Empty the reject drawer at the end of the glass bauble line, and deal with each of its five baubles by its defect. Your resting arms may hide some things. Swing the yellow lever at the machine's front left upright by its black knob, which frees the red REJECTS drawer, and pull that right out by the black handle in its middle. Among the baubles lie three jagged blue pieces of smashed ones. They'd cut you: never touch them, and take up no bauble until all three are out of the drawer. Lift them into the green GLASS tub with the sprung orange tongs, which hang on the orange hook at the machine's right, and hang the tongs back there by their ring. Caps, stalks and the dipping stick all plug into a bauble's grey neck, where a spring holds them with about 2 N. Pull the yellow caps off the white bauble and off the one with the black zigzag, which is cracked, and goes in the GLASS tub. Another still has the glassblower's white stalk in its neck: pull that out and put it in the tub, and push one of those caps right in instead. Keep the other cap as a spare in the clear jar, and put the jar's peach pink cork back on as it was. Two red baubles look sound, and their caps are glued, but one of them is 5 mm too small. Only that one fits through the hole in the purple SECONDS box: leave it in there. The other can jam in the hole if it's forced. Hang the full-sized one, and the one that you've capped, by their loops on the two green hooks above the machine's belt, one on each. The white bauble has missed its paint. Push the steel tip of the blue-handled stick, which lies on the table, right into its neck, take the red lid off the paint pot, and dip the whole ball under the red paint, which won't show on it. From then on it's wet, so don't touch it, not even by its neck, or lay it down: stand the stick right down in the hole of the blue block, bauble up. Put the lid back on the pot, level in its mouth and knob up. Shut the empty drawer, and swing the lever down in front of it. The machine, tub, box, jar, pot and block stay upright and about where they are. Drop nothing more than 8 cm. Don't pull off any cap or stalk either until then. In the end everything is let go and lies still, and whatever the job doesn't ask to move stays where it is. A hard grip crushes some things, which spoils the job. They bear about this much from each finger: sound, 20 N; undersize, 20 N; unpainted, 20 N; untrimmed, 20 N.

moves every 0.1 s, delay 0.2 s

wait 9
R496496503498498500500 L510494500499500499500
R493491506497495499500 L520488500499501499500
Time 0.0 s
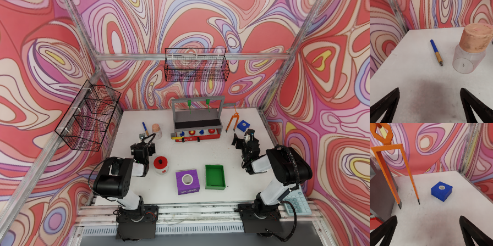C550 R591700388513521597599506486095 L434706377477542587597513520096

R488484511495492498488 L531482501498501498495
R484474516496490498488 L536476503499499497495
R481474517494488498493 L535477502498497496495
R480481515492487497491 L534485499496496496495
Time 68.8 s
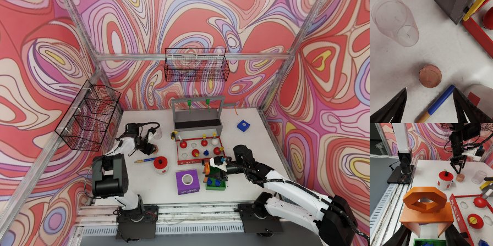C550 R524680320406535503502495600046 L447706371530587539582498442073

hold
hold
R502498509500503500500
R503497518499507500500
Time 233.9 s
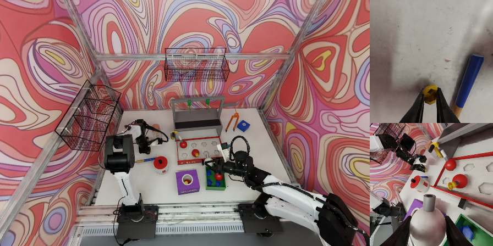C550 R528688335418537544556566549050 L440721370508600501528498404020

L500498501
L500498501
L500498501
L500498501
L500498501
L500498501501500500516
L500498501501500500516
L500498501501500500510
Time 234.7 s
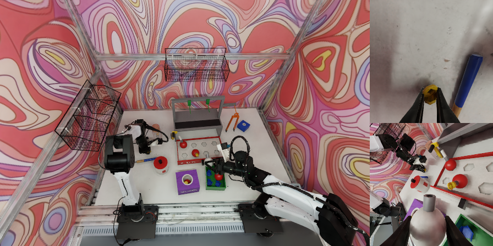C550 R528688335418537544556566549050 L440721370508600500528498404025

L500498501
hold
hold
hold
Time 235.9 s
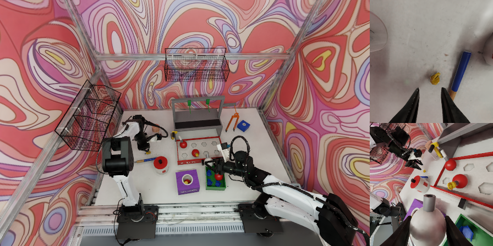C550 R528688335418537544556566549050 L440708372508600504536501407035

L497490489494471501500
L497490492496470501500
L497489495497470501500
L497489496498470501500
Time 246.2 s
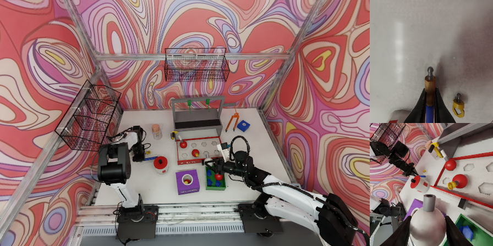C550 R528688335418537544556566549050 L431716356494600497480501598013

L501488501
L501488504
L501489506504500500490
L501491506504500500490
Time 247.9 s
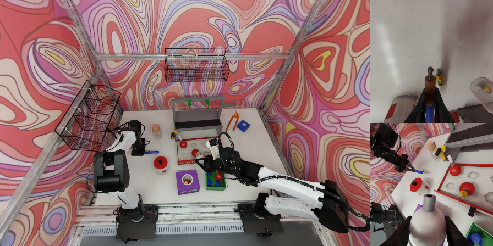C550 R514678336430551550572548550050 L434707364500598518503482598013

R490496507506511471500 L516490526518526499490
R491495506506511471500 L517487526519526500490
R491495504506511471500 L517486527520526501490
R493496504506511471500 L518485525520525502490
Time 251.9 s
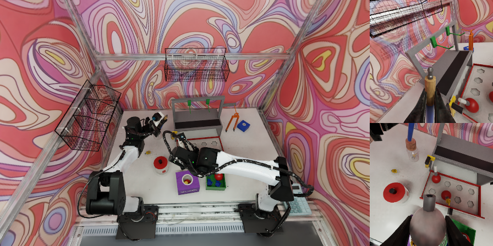C550 R500669339480570569593491536050 L474656384569511571562540433013

L516481485534512513490
L515484485534511513490
L515486485533511513490
L515488484533510512490
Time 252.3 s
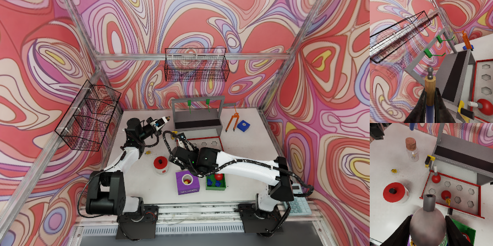C550 R500669339480570569593491536050 L477652381575503566549564441013

L515491484532510512490
L514494484531509512490
L514496484531509512490
L513497484532508512490
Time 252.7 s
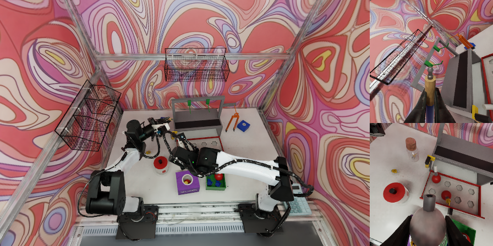C550 R500669339480570569593491536050 L480649378580496560538581455013

L513499483532508512490
L512500483531508511490
L512500482531508511490
L512501482532507510490
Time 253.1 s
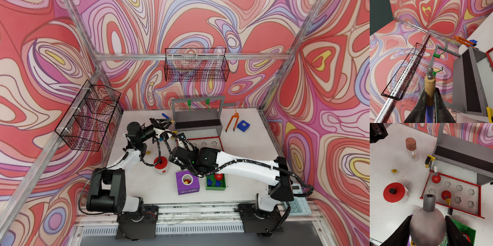C550 R500669339480570569593491536050 L483648373586490551524595478013

L512502481532507510490
L511503481532507510490
L510503480532506510490
L510504480532506509490
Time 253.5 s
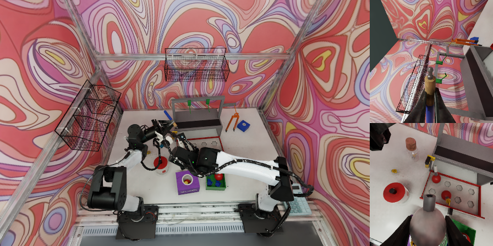C550 R500669339480570569593491536050 L486648369590487542513599503013

L510506479531506509490
L510508479530506508490
L509509478528505508490
L508508482523504506490
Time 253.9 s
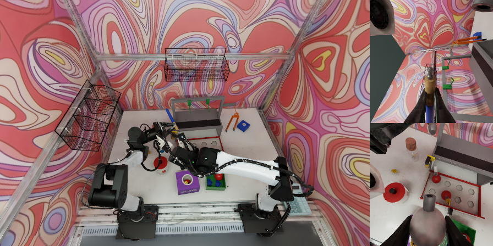C550 R500669339480570569593491536050 L488648365593484533505595530013

L507508484516503504490
L506508487511502502490
L505509487507501501490
L505508487506501500490
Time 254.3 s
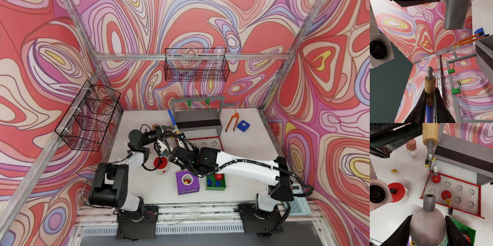C550 R500669339480570569593491536050 L490650361595484527502590545013

L505507487506501500490
L504504487506501500490
L503502490506500500490
L502500492505500499490
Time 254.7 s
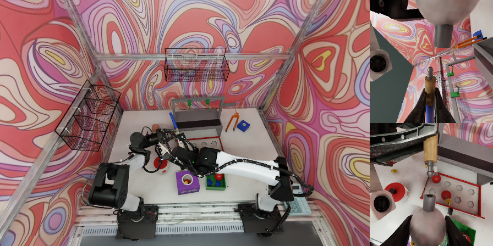C550 R500669339480570569593491536050 L491653359595485526502589546013

L501499494505500499490
L501500495504499499490
L501500495503499499490
L501501495
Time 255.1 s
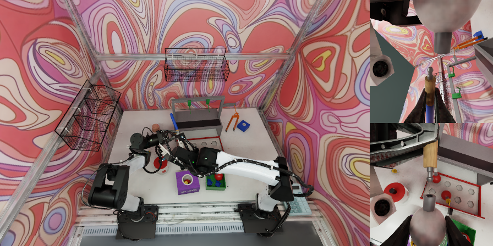C550 R500669339480570569593491536050 L492653358596485525502588548013

L500499497
L499497499503499499490
L499497501
hold
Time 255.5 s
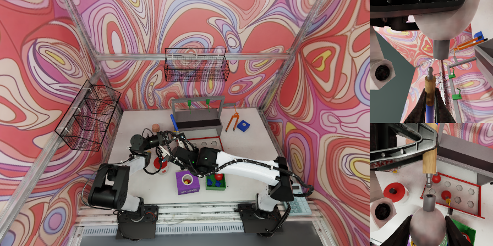C550 R500669339480570569593491536050 L492653356596484524502587549013

hold
hold
L500502501
L500502501
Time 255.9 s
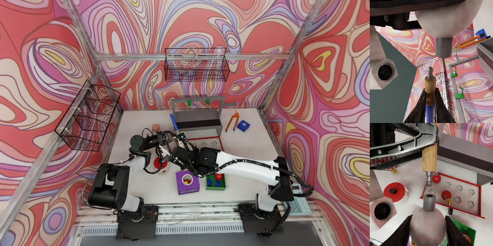C550 R500669339480570569593491536050 L492652356595483525502586551013

L500502501
L500502501
L500502501
L501505501497501500490
L501508502496502500490
L502511503495503500490
L502509501495503500490
L502507498496503501490
L503506495497504501490
L503508495497504501490
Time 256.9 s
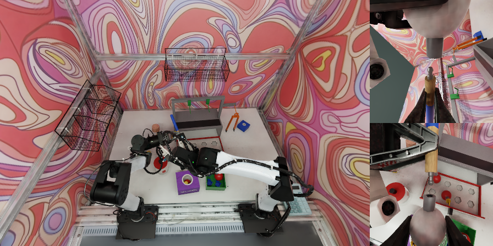C550 R500669339480570569593491536050 L492655358595484525503588547013

L503508495497504501490
L503507495497504501490
L503505495498504500490
L503504495498504500490
L503504495498504501490
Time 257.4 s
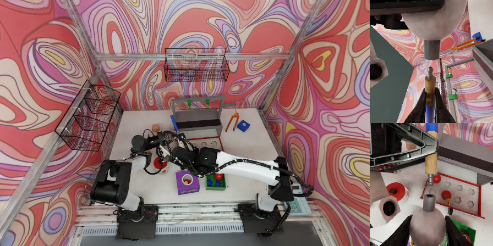C550 R500669339480570569593491536050 L492656358595484525503589546013

L503503495498503501490
L502503495499503501490
L501502497
L500501498
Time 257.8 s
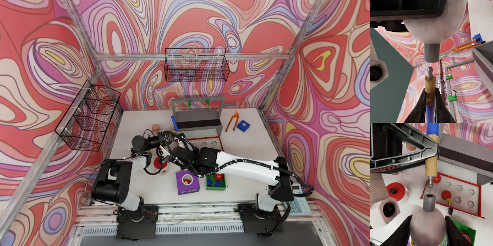C550 R500669339480570569593491536050 L493657357596484523504589546013

hold
hold
hold
hold
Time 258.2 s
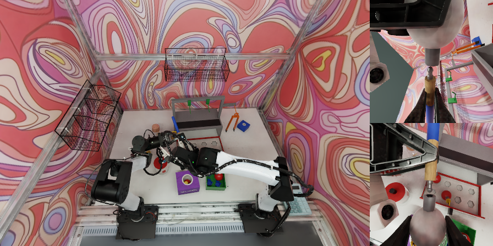C550 R500669339480570569593491536050 L493657356596485522504589545013

L501500500
L502501499
L502502498
L502502497
L502501497
L502500497
L501499497
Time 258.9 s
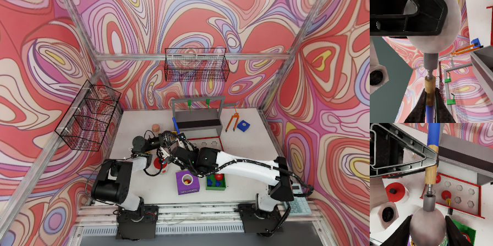C550 R500669339480570569593491536050 L494658355597486521504590543013

L501498498502498499490
L500497498503498499490
L500497498503498500490
L500496498503499500490
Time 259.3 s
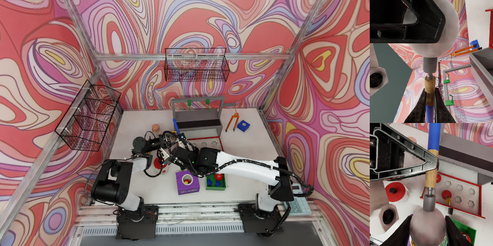C550 R500670339480570568593491537050 L494659355597486521504591542013

L501495499503499500490
L502496500503499500490
L501498501
L500497500503498499490
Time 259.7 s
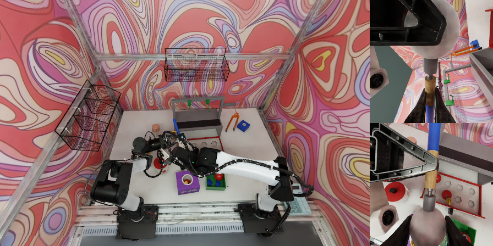C550 R500670339480570568593491537050 L494659354597486521504590543013

L500497499
L500497500
L500496501
L500495501
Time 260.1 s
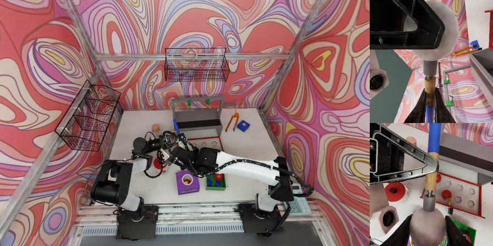C550 R500670339480570568593491537050 L494659354597486521504590543013

L499495501502498499490
L499496501
L499496501
L500497501
L500497500
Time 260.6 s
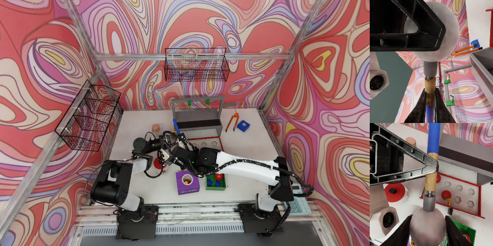C550 R500669339480570569593491536050 L494659354596485522504590543013

L500498500
hold
hold
hold
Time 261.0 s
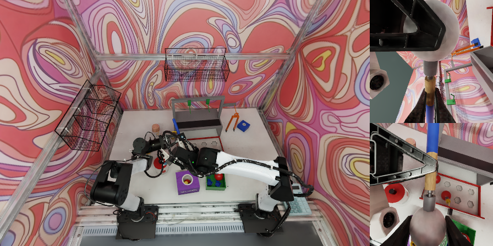C550 R500669339480569569593491536050 L494659354596485522504590544013

L501500500502501502490
L503500500504503503490
L501501499504503503490
L500502497502503502490
L500502495501503502490
L500501494501503502490
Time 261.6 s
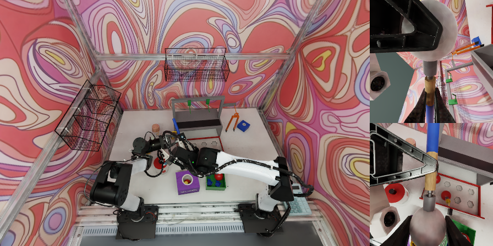C550 R500669339480569569593491536050 L494658354596485522503588547013

L502501493500503502490
L504501492500503501490
L505502493500503501490
L507503494500503501490
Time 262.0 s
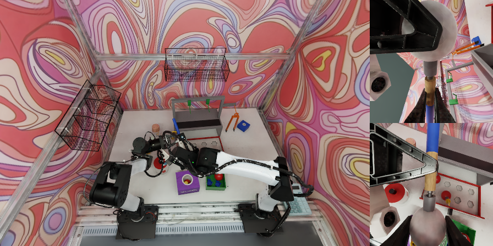C550 R500669339480569569593491536050 L494658354596485523502588548013

L505505494500503501490
L504506495500503501490
R498499500 L501505494500503501490
R498499500 L499505494500503501490
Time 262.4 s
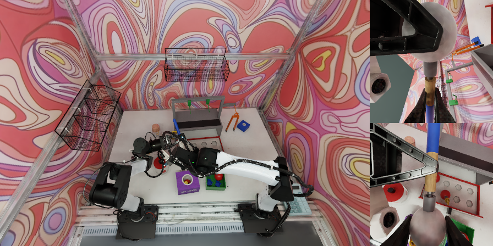C550 R500670339481570569593489536050 L495659353596486522502588548013

R498499500 L499503493499503501490
R498498501 L500501493499503501490
R499498501 L501502494499503501490
R499498501 L503502495499504501490
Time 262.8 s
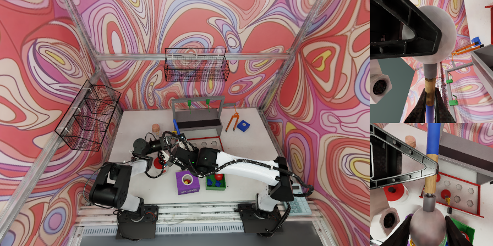C550 R500670338480570568592490537050 L495659353596485523502588548013

R499498501 L503502495499504501490
R499498501 L503502495500504501490
R499498501 L503502495500504501490
R499498501 L503502495499504501490
R499498501 L503502495499504501490
R499498501 L503502495499504501490
R499498501 L502502495500504501490
L502502495499503501490
L502502496499503501490
L502502497
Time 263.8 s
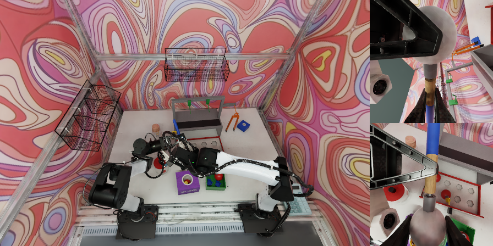C550 R500670339480570568592490537050 L495659352596485523502588548013

L502501498
L501501498
L501501498
L502501498
L501501498
L501501498
L501501498
L501501498
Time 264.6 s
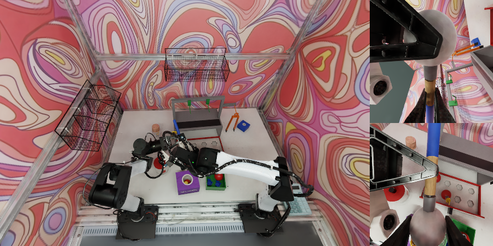C550 R500670339480570568593490537050 L495659352597486522502588547013

L501501498
L501501498
L501501499
L502502499
L500502499
L499503498
L499502496
L498500496
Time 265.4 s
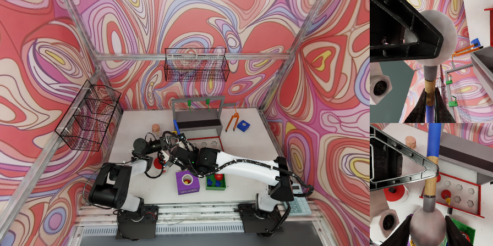C550 R500670339480570569593491537050 L495659352597486520503588547013

L500499496
L501499496
L503500497
L504500498
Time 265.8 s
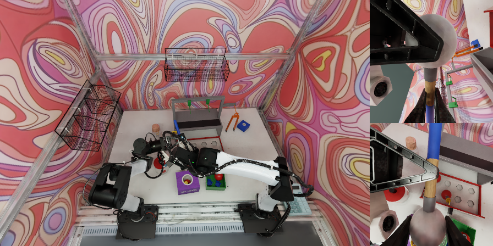C550 R500670339480570568593491537050 L495659352597487520502588547013

L502501497
L500501497
L500501497
L500501497
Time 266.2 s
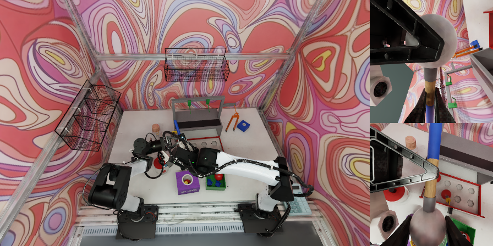C550 R500670338480570568593491536050 L495660352597487520502589546013

L500501497
L500501497
L500501497
L500501497
L501501498
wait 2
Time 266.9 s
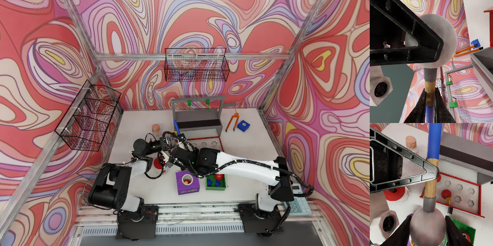C550 R500670338480570568592490537050 L495659351597486521502588547013

hold
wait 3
R499499501500500500514
R499499501500500500511
R502502500500500498506 L497499505
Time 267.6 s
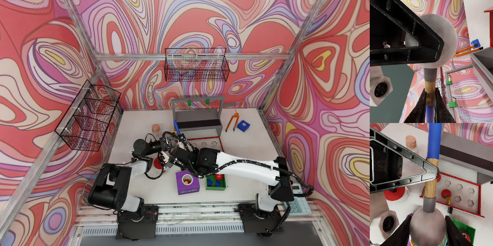C550 R499669338479569569593492537055 L496660349597487518503588547013

R510511497498500493500 L491496515501492498490
R512513497498500492500 L492495515501492498490
R513513497498500492500 L493495514501493498490
R511512497498500493500 L495496512500494498490
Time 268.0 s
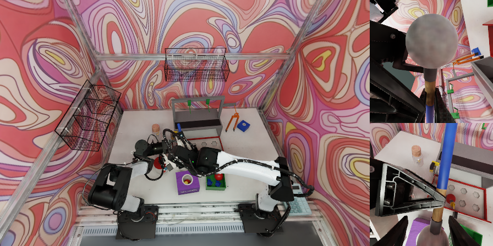C550 R497666339475567570593496537061 L498661347598488514504588547013

R509510498498500494500 L497497509501495499490
R508499491499501497500 L498497506500497499490
R507489485 L499498504
R503475478499498500500 L495495513500498500490
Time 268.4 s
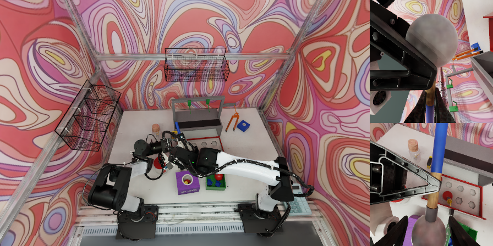C550 R499669338479570569592491537061 L496660349597487518503588547013

R496462473499496503500 L492492522500497500490
R494463479499497505500 L492494521
R487484491498494503495 L491498525497498501490
R480506501497491501495 L489498528495498501490
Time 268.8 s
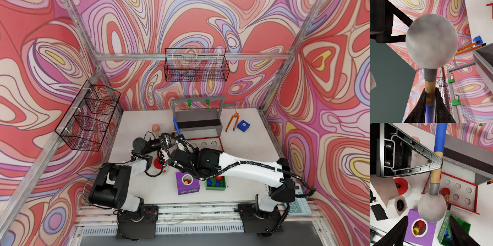C550 R500663333478570567591489541061 L494657354596485522502586551013

R469516506495488501500 L486495536495497501490
R469516505495489502500 L490498526495499501490
R465523505495487502495 L491500525494500501490
R463525504495486503495 L491500527494500501490
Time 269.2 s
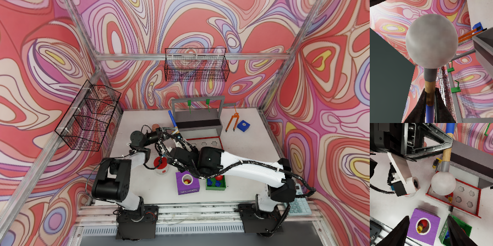C550 R496662333474571565588490546057 L490653365594484529499585552013

R459528505495484503495 L487497535494498501490
R465525504495487503495 L490500526494499501490
R464526503495487504495 L491501526494499501490
R464527503495486504495 L490501529494499501490
